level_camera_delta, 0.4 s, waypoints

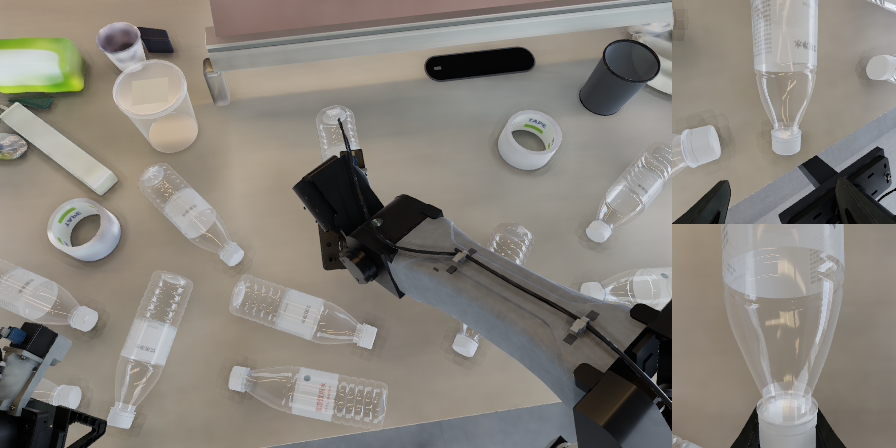R 27 627 258, -5 90 43, 99 -1 12, 30. L -312 609 12, 38 91 17, 92 -35 -20, 75. Camera 700, 0 91 40, 100 0 0

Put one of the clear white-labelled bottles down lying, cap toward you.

R497515501500500500486 L510516500499499499499
